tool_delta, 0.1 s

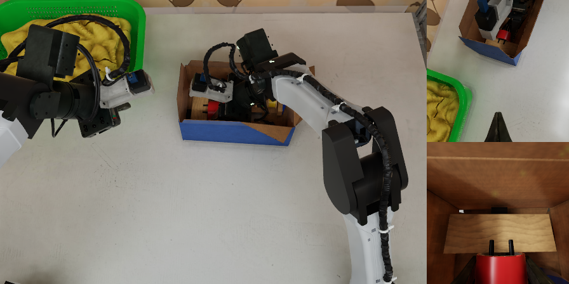R -1 794 418, -61 79 5, 8 0 100, 49. L -170 631 343, 45 81 36, 29 25 -92, 0. Camera 834, -1 92 40, 100 1 0

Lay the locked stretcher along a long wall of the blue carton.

R498500501500500500462 L500500500
